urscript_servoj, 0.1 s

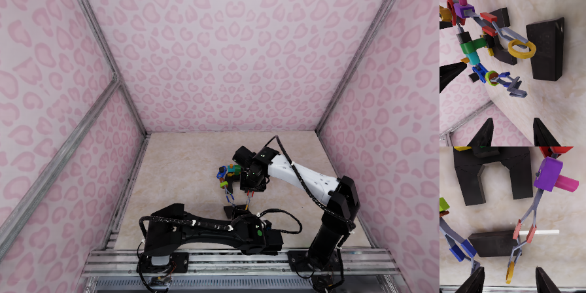R joints 46 101 90 -72 2 51, 250 -56 149, 10 6 -99, -9 -99 -7, 50. L joints -87 103 76 -71 -51 5, 145 8 142, 77 13 -63, -64 15 -75, 42. Camera -133 67 872, 66 0 -75, -1 -100 -1
servoj([0.8021, 1.7646, 1.5683, -1.2517, 0.0370, 0.8906]) # right
rq_move(116) # right
servoj([-1.5230, 1.7985, 1.3346, -1.2317, -0.8850, 0.0899]) # left
rq_move(140) # left

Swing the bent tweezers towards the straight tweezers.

servoj([0.7515, 1.8147, 1.6444, -1.2700, -0.0533, 0.5716]) # right
servoj([-1.4540, 1.7309, 1.3486, -1.3145, -0.7722, -0.1000]) # left
